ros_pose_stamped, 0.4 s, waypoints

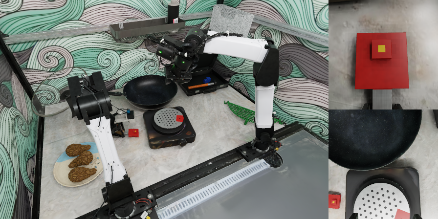R 315 -31 246, 53 -3 -85, -22 -97 -11, 50. L 339 223 16, -14 -45 -88, -95 30 0, 22. Camera -291 292 665, 70 -32 -64, -42 -91 -1
right_pose: {position: {x: 0.3152, y: -0.0305, z: 0.2460}, orientation: {x: -0.953, y: 0.120, z: -0.276, w: 0.021}}
right_gripper: {position: 0.0502}
left_pose: {position: {x: 0.3393, y: 0.2225, z: 0.0157}, orientation: {x: 0.574, y: -0.782, z: 0.142, w: 0.194}}
left_gripper: {position: 0.0223}

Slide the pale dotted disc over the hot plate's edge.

right_pose: {position: {x: 0.2678, y: -0.0071, z: 0.2075}, orientation: {x: -0.974, y: 0.138, z: -0.179, w: -0.009}}
right_gripper: {position: 0.0446}
left_pose: {position: {x: 0.3393, y: 0.2226, z: 0.0156}, orientation: {x: 0.575, y: -0.782, z: 0.142, w: 0.194}}
left_gripper: {position: 0.0000}
